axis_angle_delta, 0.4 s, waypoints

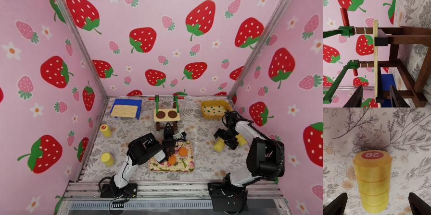R 258 -345 64, 0 0 -100, -72 -69 0, 94. L 369 18 107, 100 4 -1, -1 0 -100, 42. Camera -116 63 893, 64 0 -77, -1 -100 0

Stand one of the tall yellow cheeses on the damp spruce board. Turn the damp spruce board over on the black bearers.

right position: 0.6 0.1 -2.4; rotation: 0.19 -0.10 0.98 1.0; gripper: 9.5
left position: 0.0 0.0 0.0; rotation: 0.82 -0.56 -0.03 0.1; gripper: 4.2
